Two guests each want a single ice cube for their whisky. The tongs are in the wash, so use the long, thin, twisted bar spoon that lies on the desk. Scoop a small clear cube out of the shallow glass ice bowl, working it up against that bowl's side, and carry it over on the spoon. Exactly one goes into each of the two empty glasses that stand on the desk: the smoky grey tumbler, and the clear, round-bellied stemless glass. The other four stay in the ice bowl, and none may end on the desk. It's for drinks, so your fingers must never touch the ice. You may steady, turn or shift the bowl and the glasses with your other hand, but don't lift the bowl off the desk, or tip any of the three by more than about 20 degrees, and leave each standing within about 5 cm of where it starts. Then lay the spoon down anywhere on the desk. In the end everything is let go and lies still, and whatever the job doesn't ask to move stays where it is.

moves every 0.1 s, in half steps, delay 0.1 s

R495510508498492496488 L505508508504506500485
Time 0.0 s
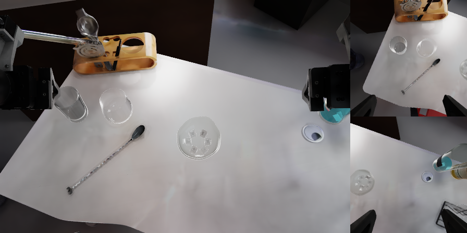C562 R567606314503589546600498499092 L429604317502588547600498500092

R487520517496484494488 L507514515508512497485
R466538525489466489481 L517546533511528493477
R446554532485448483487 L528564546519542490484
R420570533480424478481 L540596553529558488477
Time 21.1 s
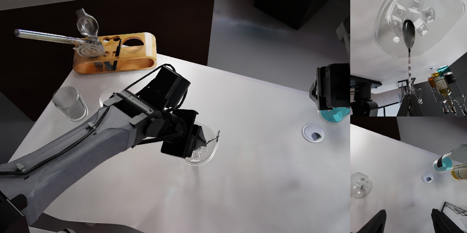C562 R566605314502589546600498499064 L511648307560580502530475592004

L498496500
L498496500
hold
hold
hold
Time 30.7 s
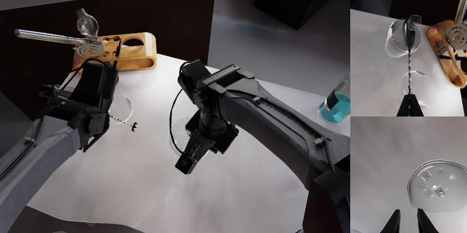C562 R514657310498600502420497560025 L442645333465575557541458581004

R502504494 L505508510
R502504496 L504502506
R502502496
R502502496
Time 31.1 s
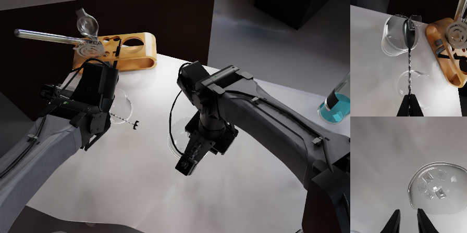C562 R514657310498600502419498559025 L443647335467575558540456580004

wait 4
R500504498 L508502495493506491500
R498508496498498500500 L515504491488512481500
R496522496500496500500 L511510487484512473500
R492532497500494500500 L503512486482510471500
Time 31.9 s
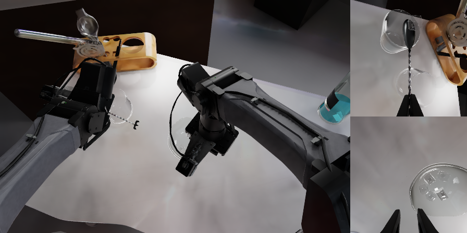C562 R514658309499600500419499559025 L443648334472577557539455580004

R488542501502494502500 L499504486479510470500
R485542509504494504500 L503504484475510466500
R485542513506496504500 L507498483475512464500
R485542517508498505500 L507494483475512464500
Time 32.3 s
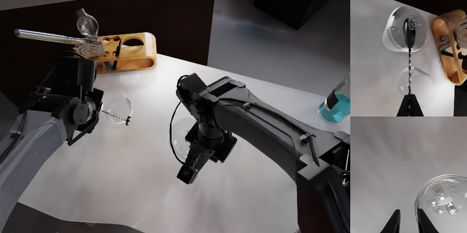C562 R515665306501600497418503557025 L440648335483583553531454583004

R485538517508498505500 L507494481473512462500
R487532519508498505500 L509492481473512462500
R487528519506500505500 L509490481473514462500
R491520513504500504500 L511486481473514462500
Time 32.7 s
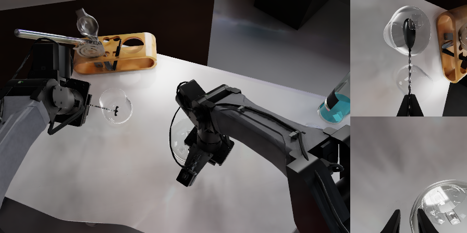C562 R514670307500600498418501557025 L437646336497589546523456587004

R491508513506500504500 L509484481475514462500
R491504513506500504500 L509484483477514464500
R493502511504500504500 L507484483477512464500
R493500511504500504500 L507484485479512462500
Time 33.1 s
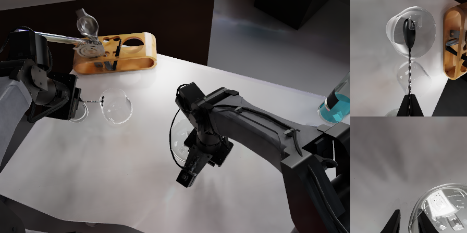C562 R514672307500600498418501557025 L434644337511592538518461590004

R493500511 L505484492481512461500
R493500509 L504484494483512461500
R495500506 L500488496485510461500
R496500504 L498494496487510461500
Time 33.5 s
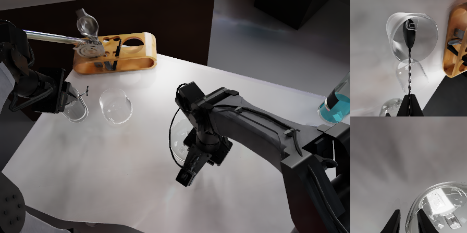C562 R513672308499600500418499557025 L430643339525591532512465593004

L496502494487506465500
L496504496487506469500
L498500496492504479500
L500494498497502486500
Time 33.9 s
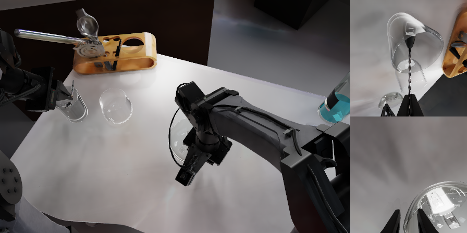C562 R513672308499600500418499557025 L426646341537589527507469595004

L505488494499502490500
L507486493499504492500
L509486493499504492500
L509486493499504492500
L509486493499504492500
L509486493499504492500
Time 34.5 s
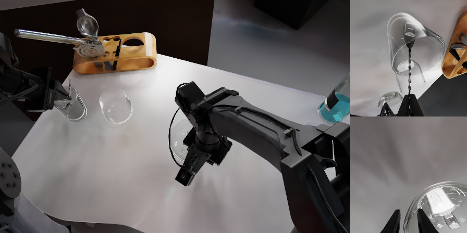C562 R513672308499600500418499557025 L425647341538588527506469595004

L509488493498504494500
L509492493498504494500
L507498493
L506502496
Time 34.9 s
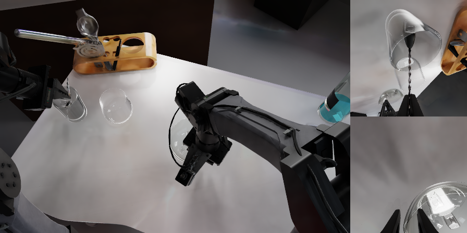C562 R513672308499600500418499557025 L425645341541587526507468594004

L502502498
hold
hold
hold
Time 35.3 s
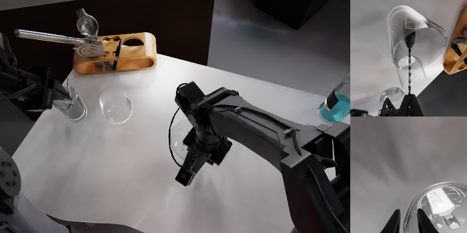C562 R513672308499600500418499557025 L426645341542587525507469595004

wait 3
R500500500500500500494
R500500500500500500494
R500500500500500500487
R500500500500500500489
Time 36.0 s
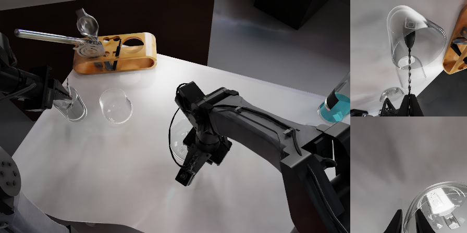C562 R513672308499600500418499557017 L426645341542587525507469595004

R500500500500500500493
hold
R504502496
R505504492
